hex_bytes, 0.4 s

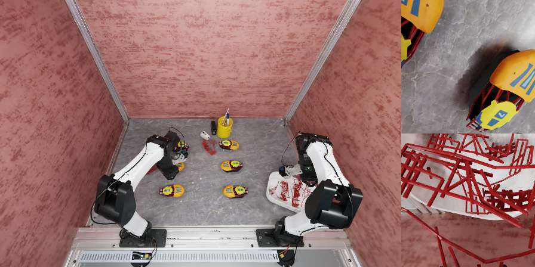R 499 719 310, 41 86 -29, 28 18 94, 35. L -148 762 365, 0 100 -3, 66 -2 -75, 56. Camera 888, 1 77 63, 100 -1 0

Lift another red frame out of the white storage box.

7D67EF7C17C47EA822B0B82686B7FC7FB7FD7F662D
